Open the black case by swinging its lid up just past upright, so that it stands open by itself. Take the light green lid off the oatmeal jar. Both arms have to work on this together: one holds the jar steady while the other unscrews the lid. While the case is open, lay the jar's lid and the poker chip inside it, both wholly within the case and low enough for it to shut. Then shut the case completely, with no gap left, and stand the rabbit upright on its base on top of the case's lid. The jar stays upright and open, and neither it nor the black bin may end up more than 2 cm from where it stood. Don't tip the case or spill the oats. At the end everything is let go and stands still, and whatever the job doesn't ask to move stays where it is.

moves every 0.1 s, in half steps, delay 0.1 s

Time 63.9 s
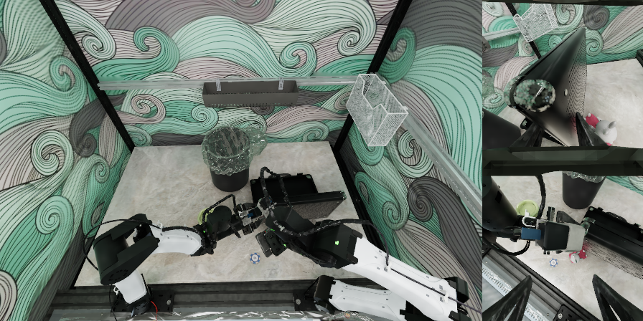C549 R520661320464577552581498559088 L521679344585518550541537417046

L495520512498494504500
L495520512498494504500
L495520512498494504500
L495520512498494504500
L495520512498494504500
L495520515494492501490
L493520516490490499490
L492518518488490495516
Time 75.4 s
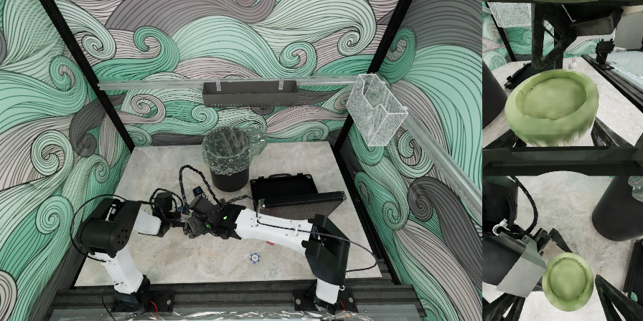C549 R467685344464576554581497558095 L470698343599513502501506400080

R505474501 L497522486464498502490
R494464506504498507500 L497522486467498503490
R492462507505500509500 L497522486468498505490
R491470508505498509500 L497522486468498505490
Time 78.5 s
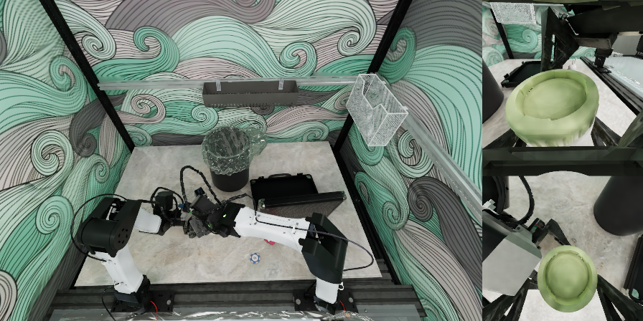C549 R468688344466579551581498558095 L470698343599512500500500400080

R498484504 L496522489478496506490
R499486503 L496522489478496506490
R499486503 L496522489478496506490
R501488502 L496522489478496506490
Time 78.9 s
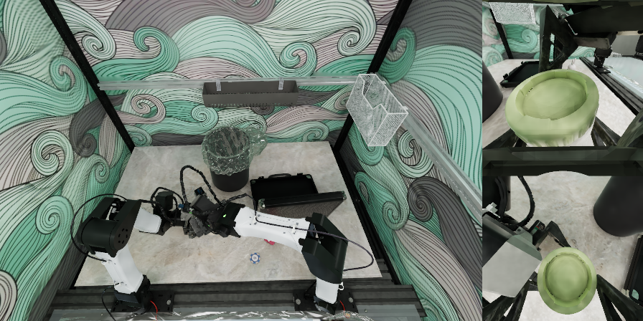C549 R468687344465578551581498558095 L470698343599512500500500400080

R501490502 L496522489478496506490
R502490499 L497522490478496506490
R501490497 L497522488478496506514
R501492497 L496522484478496506507
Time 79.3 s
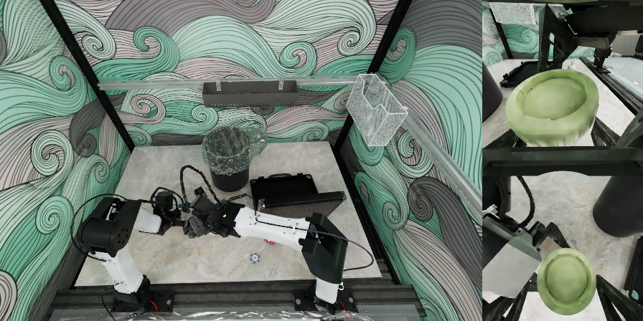C549 R468687345465578552581498558095 L470698343599512499500500400081

R501492497 L496520481478496506513
R501492495 L498508489492498502500
R501492495
R500492496 L500496504
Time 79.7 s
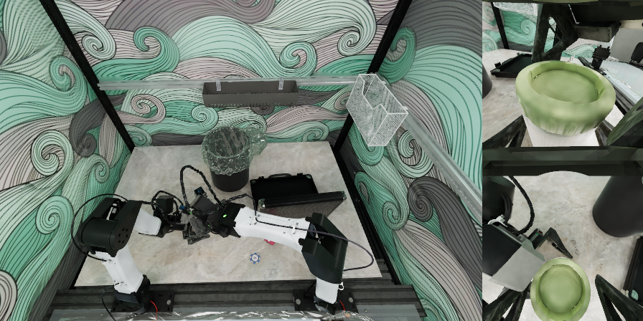C549 R468687345465578552582498558095 L469701340599514499501487401093

R500490496 L501494506507498500500
R500490496 L501494506507498500500
R500490496 L501494506507498500500
R500490496 L501492509510498501500
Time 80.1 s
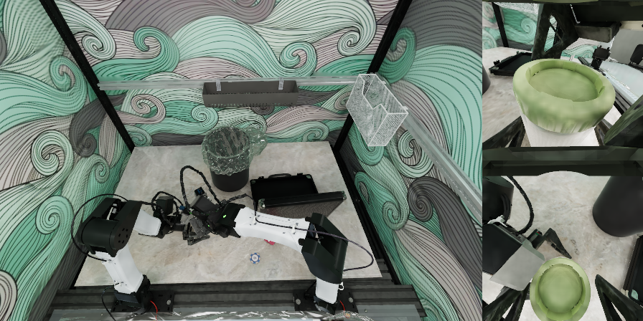C549 R468688345466578552582498558095 L469702339599514499501485401093

R500490496 L501492509512500500500
R501488497 L501492509512500500500
R500488500 L501492509512500500500
R500488500 L501490509512500500500
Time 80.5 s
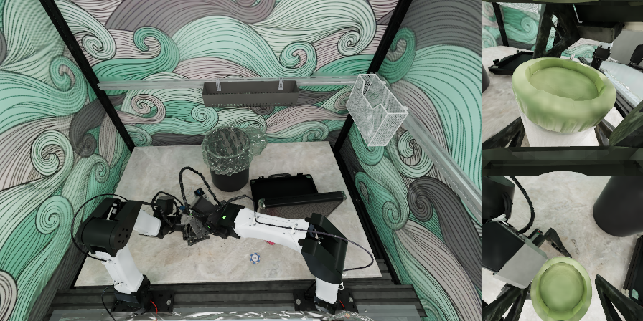C549 R468688344466578552581497558095 L469702339599515499501484401093

R500488500 L502490511512500500500
R500488500 L502490511512500500500
R500488500 L502490511511500498500
R500488500 L502488511511500498500
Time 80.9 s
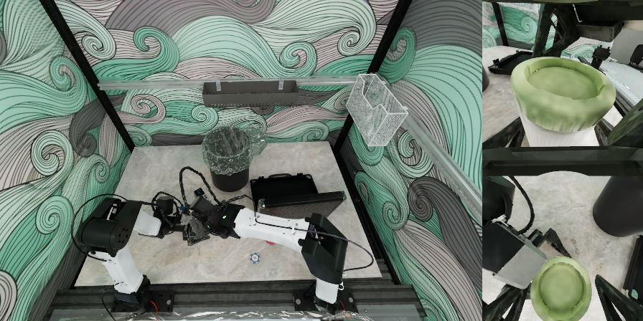C549 R468688344466578552581497558095 L469702339599515499501484401093

R500490500 L502488511511500498500
R500492500 L502488511512500500500
L502488511512500500500
L502490511511500498500
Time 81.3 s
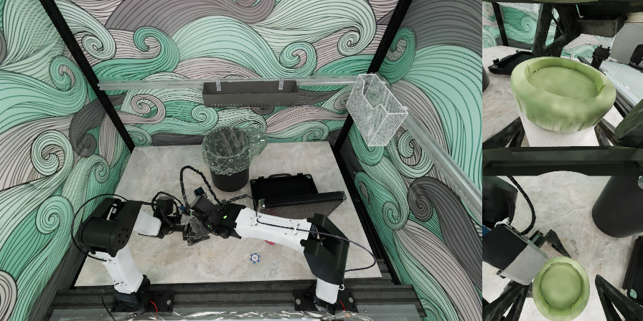C549 R468686344465577553581497558095 L469702339599515499501484401093

L502488511511500498500
R501502497498494501500 L503488512518500499500
R501504495500490500500 L504486516522500499500
R502506492498484501500 L505484518528500500500
R499508491497482499500 L508486518532498500500
R496506493497484502500 L505486518528498500500
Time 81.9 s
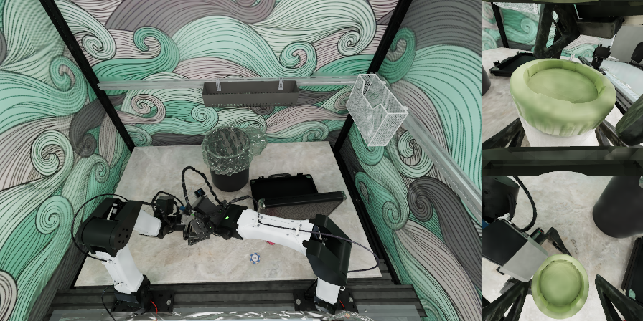C549 R469687343464577552579497561095 L470702339599515499501488401093

R495504496497490502500 L503488514525498499500
R497504499497494502460 L501488513518498499460
R497502502497496502460 L502490511515500498460
R498502501497496502460 L502490511513500499460
